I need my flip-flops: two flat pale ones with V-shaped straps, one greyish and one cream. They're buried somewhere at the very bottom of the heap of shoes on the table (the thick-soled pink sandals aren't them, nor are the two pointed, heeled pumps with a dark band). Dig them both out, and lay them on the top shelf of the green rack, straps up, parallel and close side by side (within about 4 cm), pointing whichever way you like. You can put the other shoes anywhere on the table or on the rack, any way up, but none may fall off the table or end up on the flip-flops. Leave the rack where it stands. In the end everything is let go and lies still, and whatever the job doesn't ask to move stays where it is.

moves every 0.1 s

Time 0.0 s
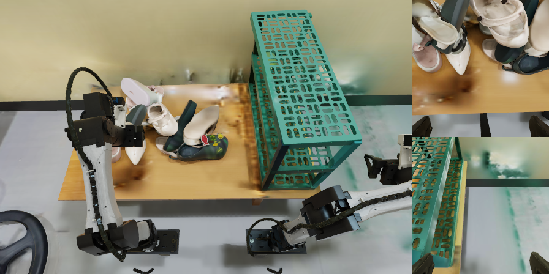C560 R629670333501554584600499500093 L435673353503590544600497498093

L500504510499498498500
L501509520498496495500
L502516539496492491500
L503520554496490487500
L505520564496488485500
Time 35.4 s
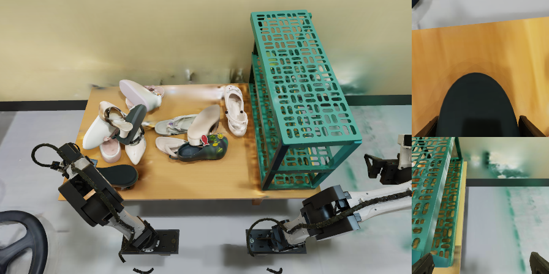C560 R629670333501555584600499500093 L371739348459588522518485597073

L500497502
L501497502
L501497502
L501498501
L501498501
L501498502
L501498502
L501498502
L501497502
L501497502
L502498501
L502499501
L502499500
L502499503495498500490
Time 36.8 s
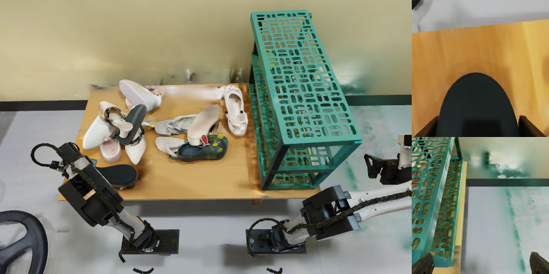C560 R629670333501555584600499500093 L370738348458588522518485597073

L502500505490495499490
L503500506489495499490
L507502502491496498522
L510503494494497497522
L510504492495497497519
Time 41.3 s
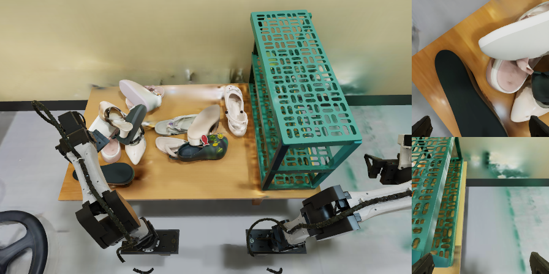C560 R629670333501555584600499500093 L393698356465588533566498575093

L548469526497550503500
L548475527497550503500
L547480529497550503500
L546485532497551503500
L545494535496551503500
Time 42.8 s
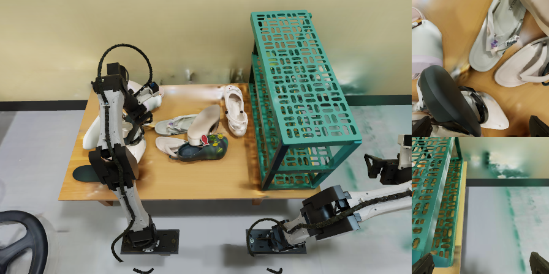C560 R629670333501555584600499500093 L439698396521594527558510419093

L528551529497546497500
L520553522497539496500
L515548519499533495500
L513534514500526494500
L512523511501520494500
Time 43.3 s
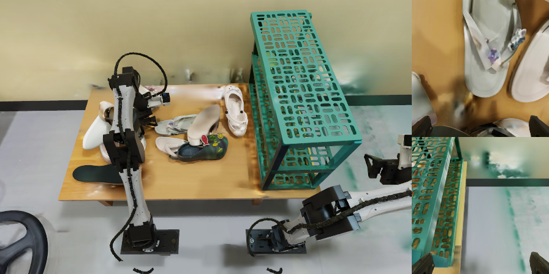C560 R629670333501555584600499500093 L442718405528595512521506402093

L511511506501514494500
L511505500500509494500
L511502498500506494500
L511501498500504494500
L510502499499503494500
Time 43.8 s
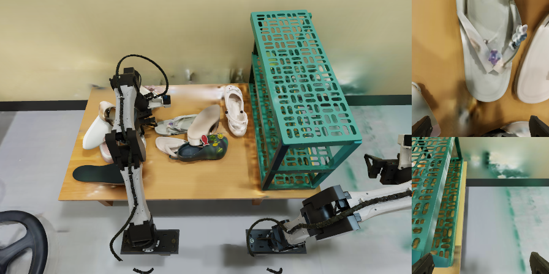C560 R629670333501555584600499500093 L443720406530595510514506401093

L510500500500503495500
L510499501501503495500
L510499500500502495500
L509500500500502495500
L509500500500502495500
L509500500500502495500
L509500500500502495500
L509500500500502495500
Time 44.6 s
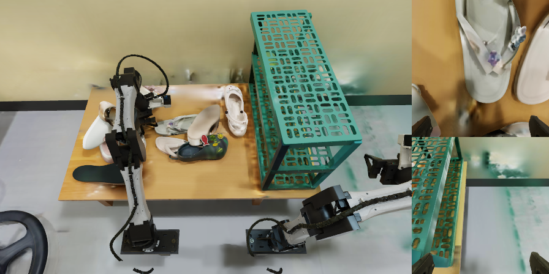C560 R629670333501555584600499500093 L443720406531595510513506401093

L508500500500502495500
L506500500500502496500
L504501500
L502501500
L501502499
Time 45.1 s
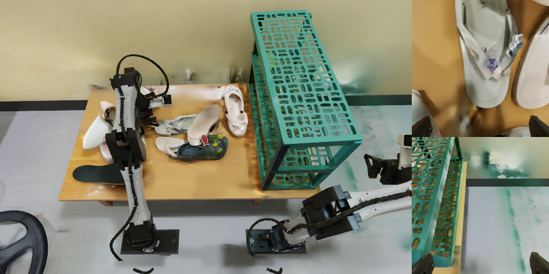C560 R629670333501555584600499500093 L445719406534594510512507401093

L501502499
L501502500
L501502499
L500502500
L501502499
L501502500
L500502500
L500502500
L504517500496500499500
L507532500494500499500
L507535500493500499500
L508542500493499500500
L506540503496499500500
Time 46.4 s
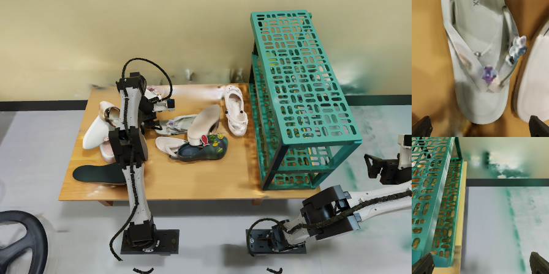C560 R629670333501555584600499500093 L448728405535594504510500401093

L504531502497498500500
L502527505
L502525506
L502526504
L502519504
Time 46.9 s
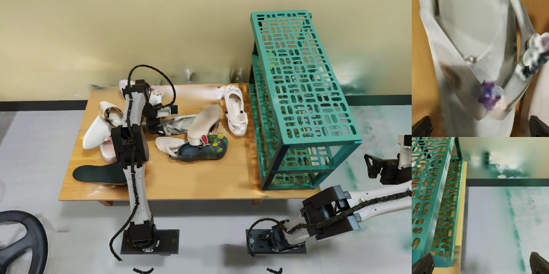C560 R629670333501555584600499500093 L449738405535594502510498401093

L501515505
L500514504
L500515502
L501515502
L501515502
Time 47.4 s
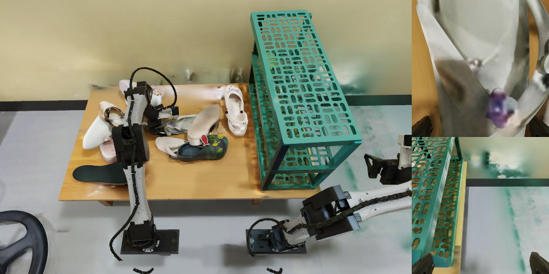C560 R629670333501555584600499500093 L450741406535594504510500401093

L502516500
L501516500
L500513500
L500510499
L500509499
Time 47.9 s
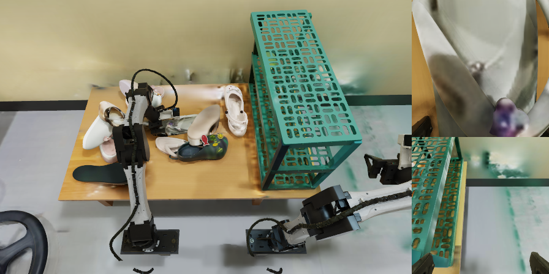C560 R629670333501555584600499500093 L450743407535594505510501401093

L500509498
L500509498
L499509498
L499509498
L500509498
L500509498
L499509498
L499509498
L499509498
L500509498
L499512496
L499514495
L499514495
L499512495497499500495
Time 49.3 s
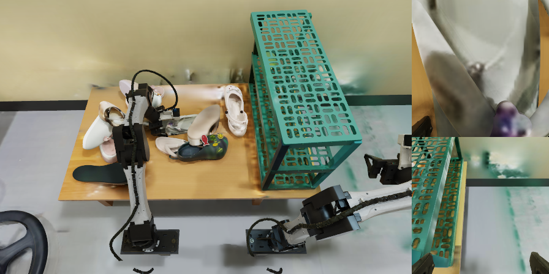C560 R629670333501555584600499500093 L450744407535594505511501401092

L499512495497499500495
L499512495497499500494
L499512496497499500494
L499512496498499500494
L499512497498499501494
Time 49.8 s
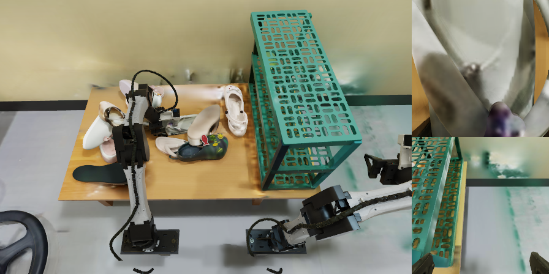C560 R629670333501555584600499500093 L451744406535594504511500401082

L499512497498499501494
L499512498498499501494
L498512498498499501494
L498512498498499501494
L498512498498499501494
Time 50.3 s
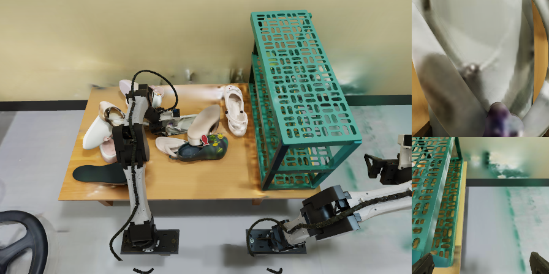C560 R629670333501555584600499500093 L451744406535593504511500401075

L498512498498499501494
L498512498498499501494
L498512498498499501494
L498512498498499501495
L498512498498499501507
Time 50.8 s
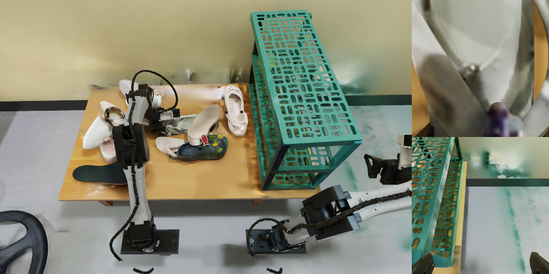C560 R629670333501555584600499500093 L451744406535593504511500401072

L498512498
L498512498
L498512498
L498512498
L498511498
L498512498
L498511498
L498512498
L498512498
L498512498
L498512498
L498512498
L498512498
L498498496498497500509
L498485494498495499500
L498472493498493498500
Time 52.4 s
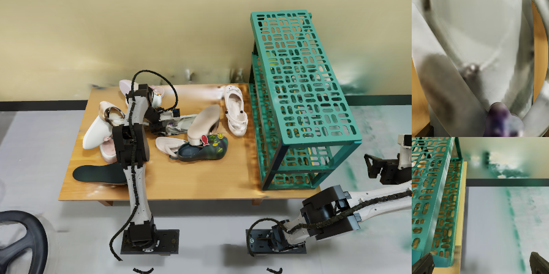C560 R629670333501555584600499500093 L451744406536593504511500401072

L498458492499491497500
L498446491500490495500
L498434491503489494500
L496426491505488492500
L494424491506487490500
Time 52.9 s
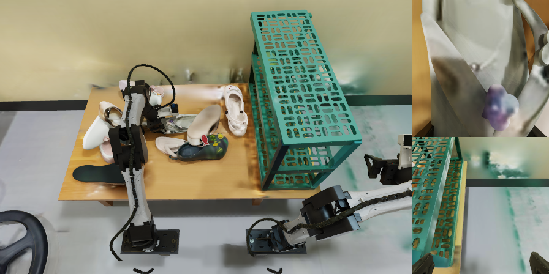C560 R629670333501555584600499500093 L450733403537593505521497402073

L493427489506485488500
L493431488505485486500
L498450489505488488500
L501466493504492490500
L504480495504495492500
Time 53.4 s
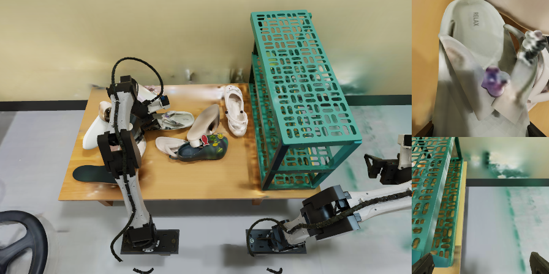C560 R629670333501555584600499500093 L447720398542590512534496406073

L503484500505497493500
L503482501505498494500
L501475504507498495500
L501473505508498495500
L501473505508498496500
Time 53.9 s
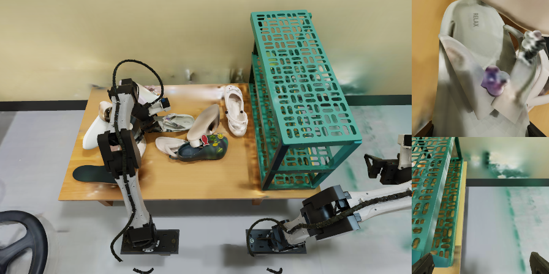C560 R629670333501555584600499500093 L447722397544589510535494406073

L500474505508498496500
L500474504507498496500
L500473504507498496500
L500473504507498496500
L500473504507498496500
L500473504507498496500
L500473504507498496500
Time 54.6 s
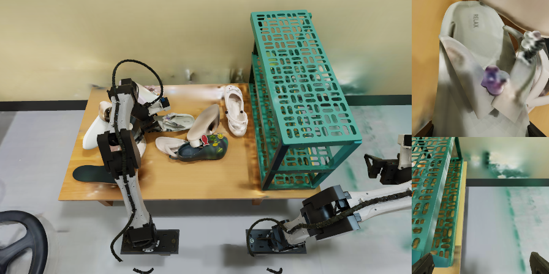C560 R629670333501555584600499500093 L447721397544589511535494407073

L500475504507498497500
L502481503505499497500
L503490503503500498500
L502498503
L500501502
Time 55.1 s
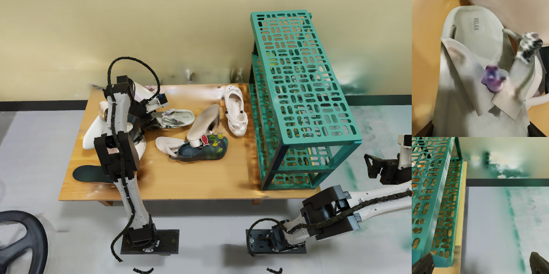C560 R629670333501555584600499500093 L447715398547587516536498407073

L500501502
L500501502
L499501502
L499501502
L499501502
L499501502
L499501502
L499501502
L498500500503499494500
L497500498506498487500
L497500497506498487500
L498498498505499491500
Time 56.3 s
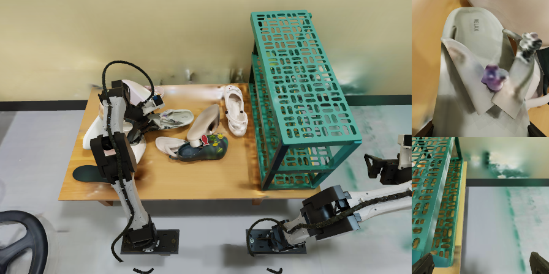C560 R629670333501555584600499500093 L445716397554582520540496408073

L503495503505501495500
L506496502504502497500
L505498500503502498500
L504499499502502499500
L504499498
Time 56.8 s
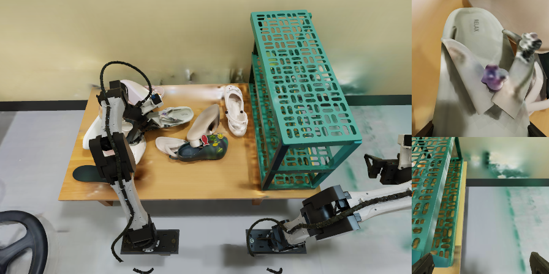C560 R629670333501555584600499500093 L446715398556580522540497408073

L504499497
L504499498
L504499497
L504499498
L504499498
L504499497
L504499497
L504499497
L506476495504501493490
L508452492507500486490
L512432487509498483460
L514420484510497481460
L520418480509497482460
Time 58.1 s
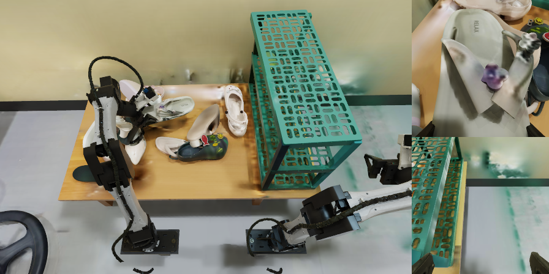C560 R629670333501555584600499500093 L448697395566569531542501409071

L524422478506497483490
L526428475504497484490
L527432475502497485490
L529434473502497485490
L530434474502497486490
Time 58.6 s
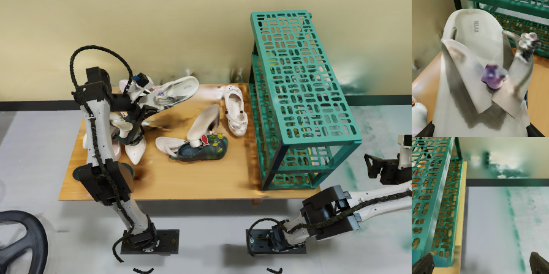C560 R629670333501555584600499500093 L455668385574554541547503412071

L534435472502497486490
L536435473502498487490
L538438473502497488490
L538440475502497489490
L540445475501497491490
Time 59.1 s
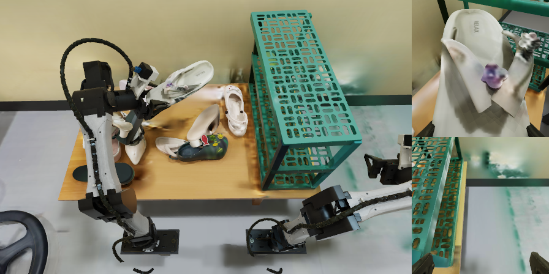C560 R629670333501555584600499500093 L470643371579542544549500413071

L540446477502496492490
L542449479502495494490
L541453481502493495490
L538462489502492497490
L533472497502491498490
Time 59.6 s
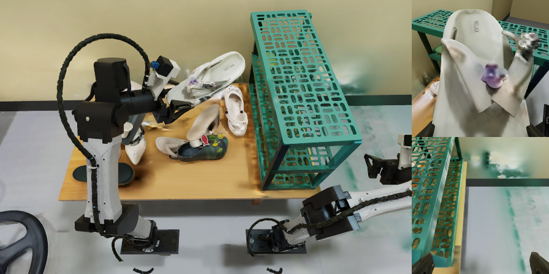C560 R629670333501555584600499500093 L490624355584535542545497411071

L530479505502490499490
L520486513502490499490
L523488516504491499490
L529490517505492499490
L538490516506493499490
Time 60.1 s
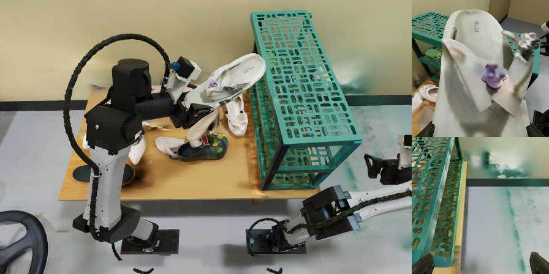C560 R629670333501555584600499500093 L502621349584536540545494411071

L531490518506493499490
L531491522507492499490
L535491523507491498490
L543492521507492498490
L536490521508493497490
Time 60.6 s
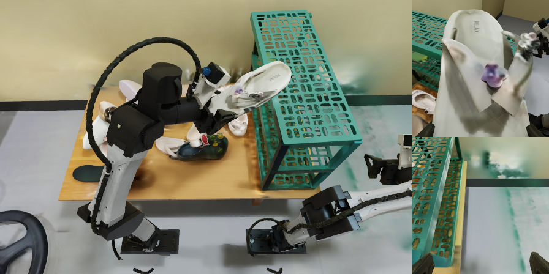C560 R629670333501555584600499500093 L516622345585539537542494410071

L535489522508492496490
L538488521509492495490
L545487519509493495490
L539486519509494494490
L539487520509493493490
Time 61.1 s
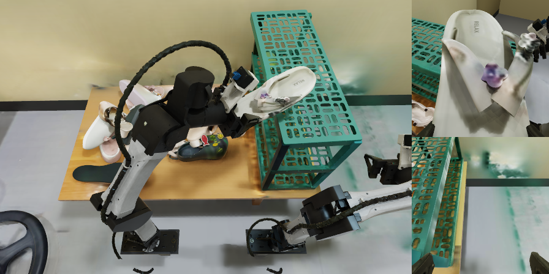C560 R629670333501555584600499500093 L529624343585539535540495408071

L541487519509493492490
L548488518509493492490
L556491517508495491490
L556492518508494490490
L552489518509493489490
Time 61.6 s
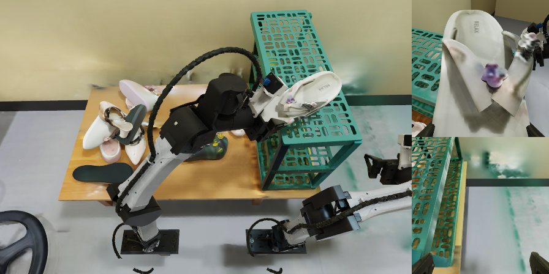C560 R629670333501555584600499500093 L546627342587537533537496407071

L550489517509493489490
L550492517509494490490
L547494518508494491490
L536503519506493495490
L526508519504493498490
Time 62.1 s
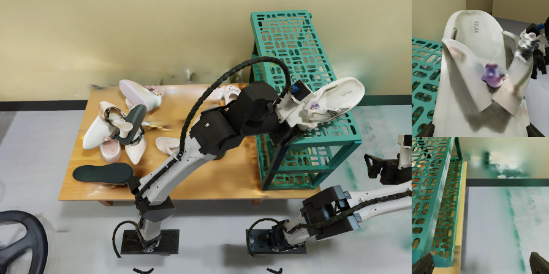C560 R629670333501555584600499500093 L560632342587537532535497407071

L518510519503492500490
L515509518503493500490
L513511516502493502490
L512511514502493503490
L510509513502493502490
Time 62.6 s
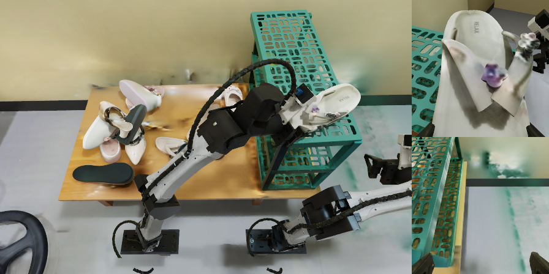C560 R629670333501555584600499500093 L562638343585543532537497407071

L510509513503494502490
L509509513503494502490
L510509514503494502490
L511508514503494502490
L511507514503494501490
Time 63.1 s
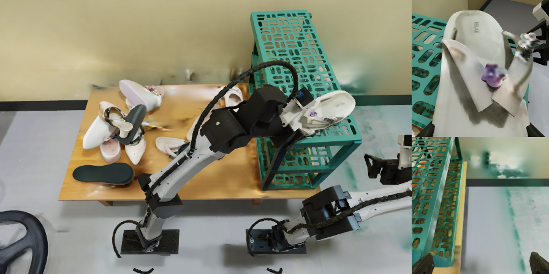C560 R629670333501555584600499500093 L562642343582549531537496407071

L511504514504494500490
L510502513504494499490
L511500514505494498490
L511498514506494498490
L512498514506494498490
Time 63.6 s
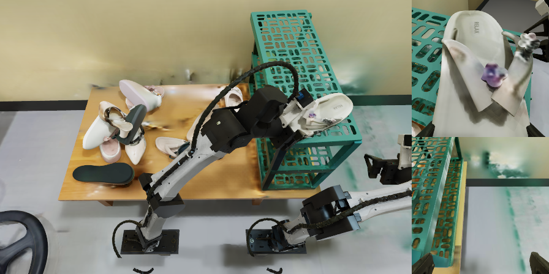C560 R629670333501555584600499500093 L561643343581551530537496407071

L512498514506495497490
L512497514505495497490
L512498514505495497490
L512497514506494497490
L512497515506494497490
L512497515506494497490
L512497514506495497490
L512497514505495497490
L512497514506495497524
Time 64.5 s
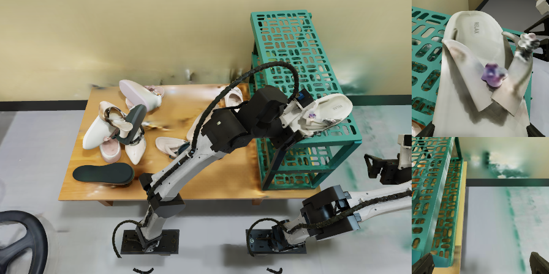C560 R629670333501555584600499500093 L561644343581551530537496407072

L512497514506494497524
L512497515506494497520
L511500514505494498500
L510501513504495499500
L510503513504495499500
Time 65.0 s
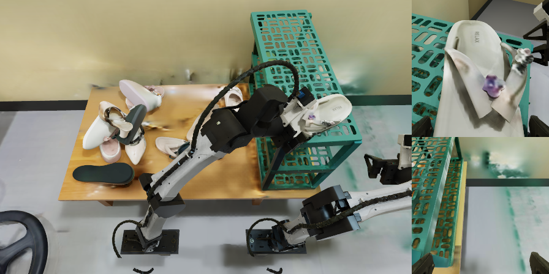C560 R629670333501555584600499500093 L562641343582548531537496407093

L510504513504495500500
L510510514503494501500
L510510514503494501500
L510511514503494502500
L509510513503494501500
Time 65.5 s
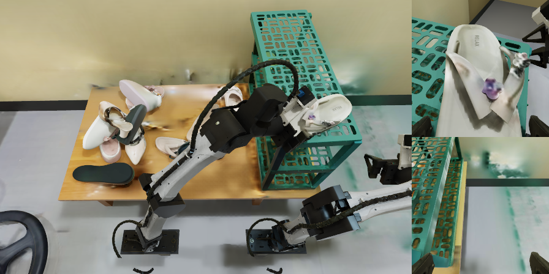C560 R629670333501555584600499500093 L562640343583547531537497407093

L509510513503494501500
L509510513503495501500
L508506512503495501500
L508503512504495500500
L507503512504494500500
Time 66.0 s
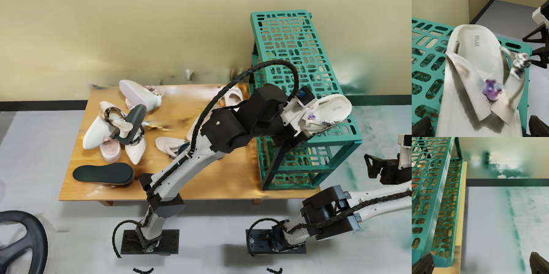C560 R629670333501555584600499500093 L562640343583547531537497407093

L508509513503494502500
L508510513503494502500
L509510513503494502500
L509511513503494502500
L509510512503495502500
L503507510503495502500
L497504507503495502500
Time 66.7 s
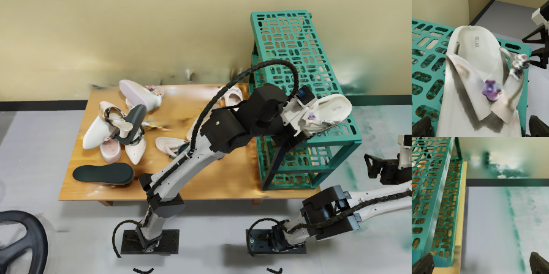C560 R629670333501555584600499500093 L562640343583547531537497407093

L484498502503494502500
L471489497503494501500
L454481495504491500500
L443478496504489500500
L435491506504488503500
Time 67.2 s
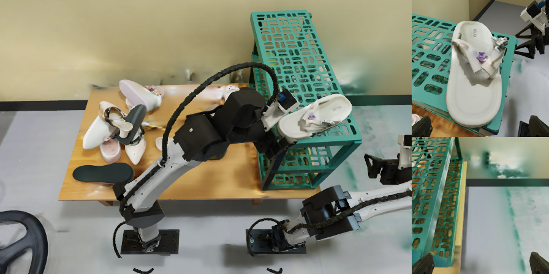C560 R629670333501555584600499500093 L546633336583545533538497408093

L433505518504489507500
L436527529504493512500
L442539532504498515500
L446547532504503517500
L448546530504506517500
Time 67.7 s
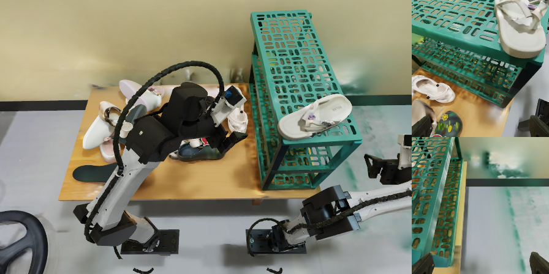C560 R629670333501555584600499500093 L517639344575553540545504411093

L449545528505509516500
L449546526505511516500
L452548526504513517500
L454549525504515517500
L458552526503516517500
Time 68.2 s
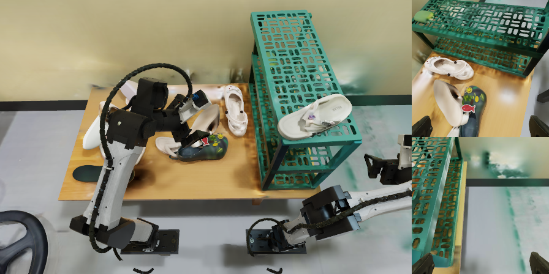C560 R629670333501555584600499500093 L494652354570562537536515408093

L459559528501517518500
L460564530499517519500
L459566530498518519500
L458568530498519519500
L456569530498519519500
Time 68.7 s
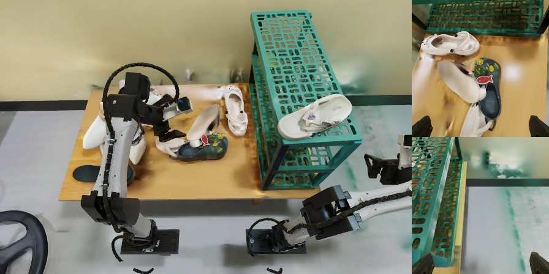C560 R629670333501555584600499500093 L478671366563573526516521404093

L455570529498520520500
L454569528498520520500
L454571527496519521500
L454573526495519522500
L457577521491518523500
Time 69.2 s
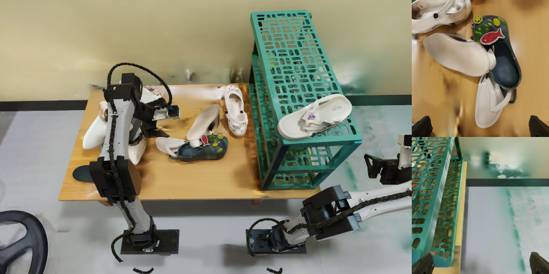C560 R629670333501555584600499500093 L463693378553584514492521402093

L459581517488518523500
L464576512487516521500
L467570507486514520500
L472556502488510517500
L477545500489508515500
